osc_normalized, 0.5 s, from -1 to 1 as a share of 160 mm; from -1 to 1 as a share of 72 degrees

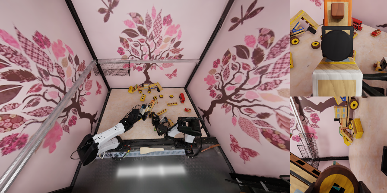R 236 -17 130, 96 28 -3, -4 1 -100, 51. L 245 42 204, 65 -70 -31, -73 -68 1, 31. Camera -140 80 871, 64 -3 -77, -4 -100 0

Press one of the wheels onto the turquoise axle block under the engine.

[-0.005, 0.006, 0.002, 0.000, 0.000, 0.000, 0.78, -0.003, -0.002, 0.000, 0.000, 0.000, 0.000, 1.00]
